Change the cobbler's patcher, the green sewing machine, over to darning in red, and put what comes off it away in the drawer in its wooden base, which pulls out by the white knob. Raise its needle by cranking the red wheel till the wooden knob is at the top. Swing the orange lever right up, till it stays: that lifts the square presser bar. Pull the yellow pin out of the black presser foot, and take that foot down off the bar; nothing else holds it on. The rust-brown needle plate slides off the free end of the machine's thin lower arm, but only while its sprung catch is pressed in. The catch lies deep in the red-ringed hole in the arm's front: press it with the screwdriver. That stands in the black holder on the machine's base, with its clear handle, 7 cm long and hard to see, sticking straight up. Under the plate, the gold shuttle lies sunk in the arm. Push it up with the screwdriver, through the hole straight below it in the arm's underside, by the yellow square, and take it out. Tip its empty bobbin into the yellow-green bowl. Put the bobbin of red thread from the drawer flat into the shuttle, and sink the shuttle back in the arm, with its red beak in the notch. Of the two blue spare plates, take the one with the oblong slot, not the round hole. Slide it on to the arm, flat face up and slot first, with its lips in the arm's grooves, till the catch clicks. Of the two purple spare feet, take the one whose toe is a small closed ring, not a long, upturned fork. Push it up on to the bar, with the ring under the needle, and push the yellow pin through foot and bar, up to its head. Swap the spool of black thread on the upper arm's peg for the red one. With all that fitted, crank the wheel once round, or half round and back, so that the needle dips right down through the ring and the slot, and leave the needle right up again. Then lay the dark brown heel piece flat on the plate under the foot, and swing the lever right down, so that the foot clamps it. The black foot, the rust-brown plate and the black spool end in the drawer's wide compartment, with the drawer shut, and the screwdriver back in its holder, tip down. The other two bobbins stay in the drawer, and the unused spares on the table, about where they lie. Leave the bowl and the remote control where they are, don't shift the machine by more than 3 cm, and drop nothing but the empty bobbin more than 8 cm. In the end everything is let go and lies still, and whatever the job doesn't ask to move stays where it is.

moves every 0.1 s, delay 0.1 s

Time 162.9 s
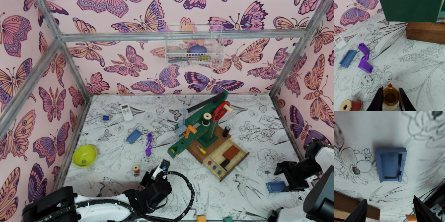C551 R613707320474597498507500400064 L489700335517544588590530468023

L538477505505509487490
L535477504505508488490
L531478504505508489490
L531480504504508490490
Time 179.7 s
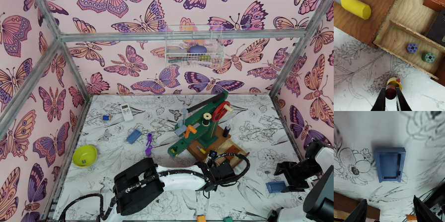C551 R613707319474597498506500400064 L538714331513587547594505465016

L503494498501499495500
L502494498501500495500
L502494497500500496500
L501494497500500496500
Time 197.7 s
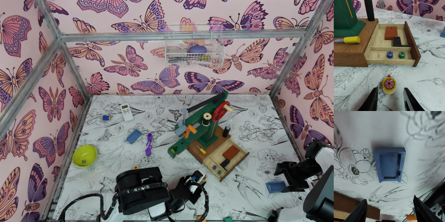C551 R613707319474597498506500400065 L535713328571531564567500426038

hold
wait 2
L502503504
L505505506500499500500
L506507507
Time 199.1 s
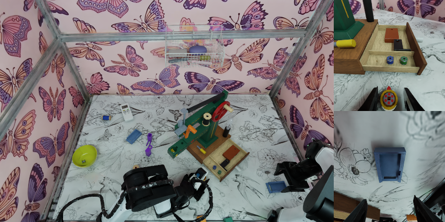C551 R613707319474597498506500400065 L539714332570529565568500427038

L498506500
L498506500
L498505500
L498504500
L499502500
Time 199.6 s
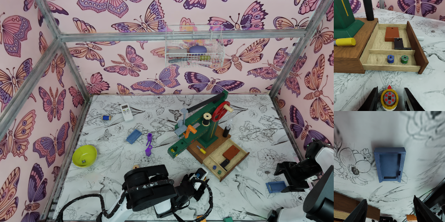C551 R613707319474597498506500400065 L539715332570530565568500427038

hold
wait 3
L499501500500499500473
L499501500500499500473
L499501500500500500486
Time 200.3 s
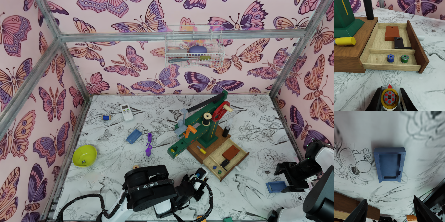C551 R613707319474597498506500400065 L539716332570530565568500427025

L499501500500500500489
L499501500500500500489
L499501500500500501489
L497487497
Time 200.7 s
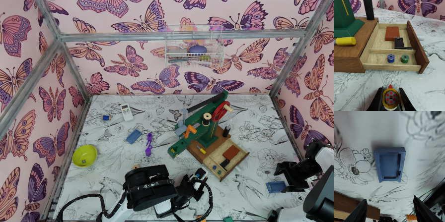C551 R613707319474597498506500400065 L539716332570530565568500427023

L495473494
L490462494499502501490
L487455496499503501490
L480459495497505503490
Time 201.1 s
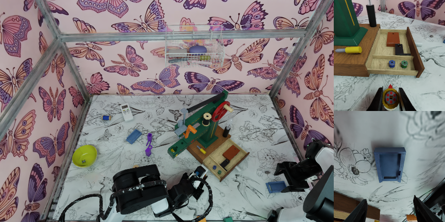C551 R613707319474597498506500400065 L538710331570530565568500427023

L473465493495507506490
L468470490494509507490
L467473488494509507490
L468483485494509508490
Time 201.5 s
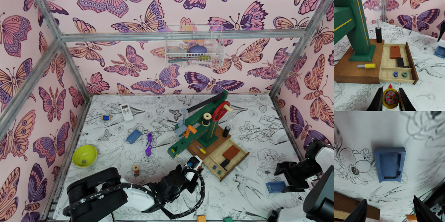C551 R613707319474597498506500400065 L530689332572527564567498425023

L469490484494509508490
L465492483495508507490
L460489483496507506490
L457486483497506505490
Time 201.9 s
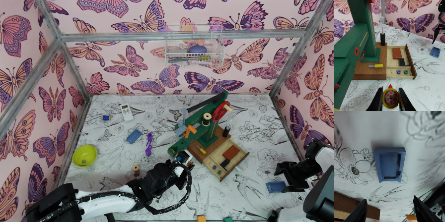C551 R613707319474597498506500400065 L519680331574529561564498423023

L457486483497505504490
L460492484497504505490
L462497485496504506490
L466498489496504506490
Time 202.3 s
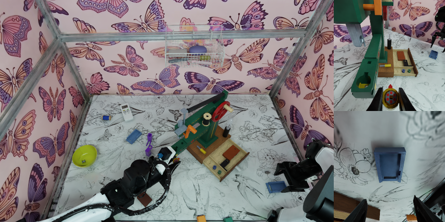C551 R613707319474597498506500400065 L507669330574525562565498424023

L468493494497503505490
L475485500498504504490
L480476505500504502490
L494478505500506501490
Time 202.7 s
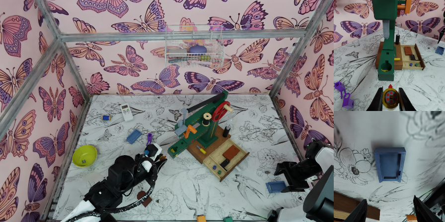C551 R613707319474597498506500400065 L494668331570530565568500427023

L507485503500507500490
L516494502499508500490
L517494502500506499490
L518487503503505497490
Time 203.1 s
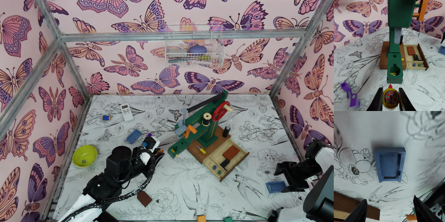C551 R613707319474597498506500400065 L492665336569533564568500427023

L519481505505504496490
L518476508507503495490
L518477510506502495490
L517478510506502495490
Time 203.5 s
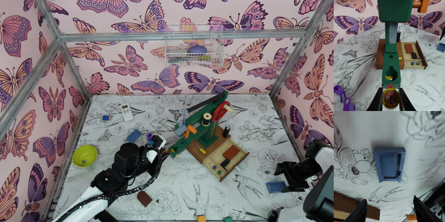C551 R613707319474597498506500400065 L497669338571537560565499424023

L517478510506501495490
L513478507506501494490
L513480507506501494490
L514480508506502494490
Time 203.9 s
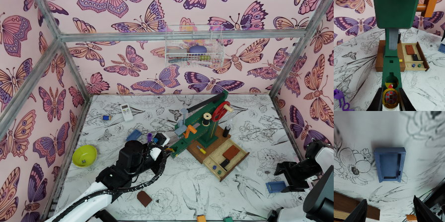C551 R613707319474597498506500400065 L499669340570537561565500424023

L516481509506502494490
L518483510506502493490
L519485512506501493490
L520487513507501493490
L520489513506502494490
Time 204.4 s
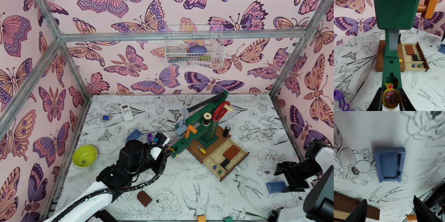C551 R613707319474597498506500400065 L500668341571536561565500424023

L514489508505501495490
L505492499502501497490
L503492497501501497490
L503492497501501497490
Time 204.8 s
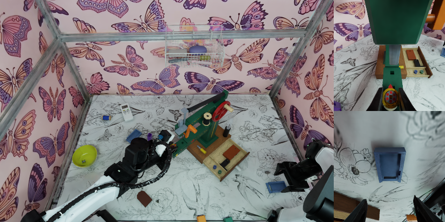C551 R613707319474597498506500400065 L504668344572533562565501424023

L503492497501501497490
L503492497501501497490
L503493497501501497490
L502493498
L501493498
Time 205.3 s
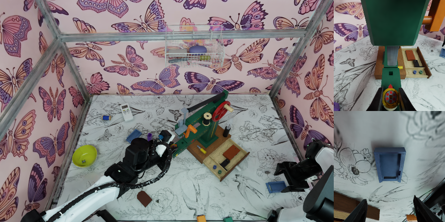C551 R613707319474597498506500400065 L505668344572532561565501424023

L501495499
L500497499
hold
hold
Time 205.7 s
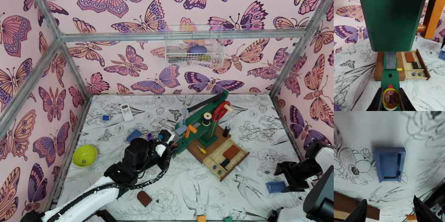C551 R613707319474597498506500400065 L505666344573530562565500424023

hold
L500501501500501500490
L500501502501502499490
L500502502
L501504501501503499490
L500508501
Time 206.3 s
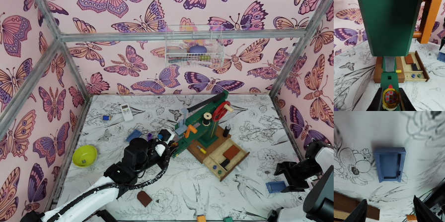C551 R613707319474597498506500400065 L505665344574528561564500423023

L500511500
L500512500
L499512501
L499511501
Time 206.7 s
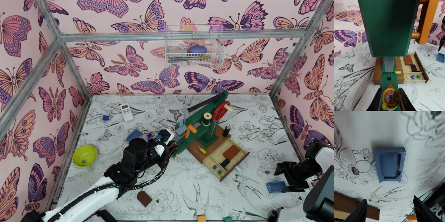C551 R613707319474597498506500400065 L505665344575526561563500422023

L499511501
L499510501
L499511501498501502490
L499509501
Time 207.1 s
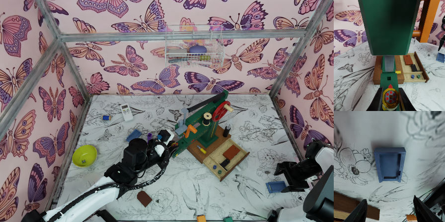C551 R613707319474597498506500400065 L505666344575526560563500422023

L499506500
L500502499
hold
hold
